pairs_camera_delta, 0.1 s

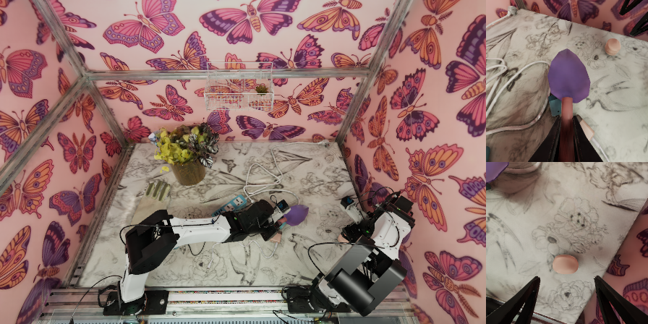R 398 246 819, -9 34 94, 87 -42 24, 78. L 132 230 853, 68 13 72, 46 68 -57, 18. Camera 888, -1 -63 -77

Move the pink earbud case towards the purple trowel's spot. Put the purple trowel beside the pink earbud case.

R: position x=-20 y=-15 z=-22 rotation rx=+0.6 ry=-3.0 rz=+5.7 grip=+1 | L: position x=+35 y=-6 z=+0 rotation rx=+0.9 ry=+1.7 rz=-0.1 grip=-18
